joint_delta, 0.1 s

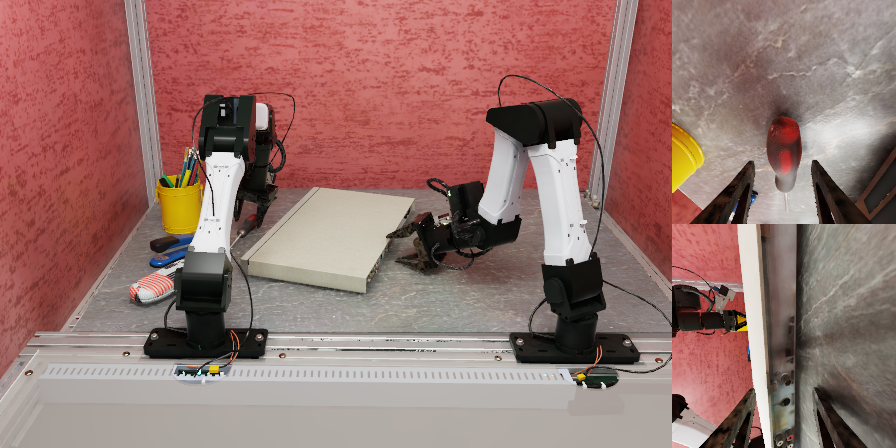R joints 29 112 32 55 -28 73, 327 -32 33, 46 80 -38, -13 -37 -92, 53. L joints -4 139 122 -71 -10 13, 477 300 28, 3 17 -99, -26 -95 -17, 53. Camera -963 66 651, 92 2 -40, 2 -100 0

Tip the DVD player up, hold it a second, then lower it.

R509535507534513504499 L498503594407509502501
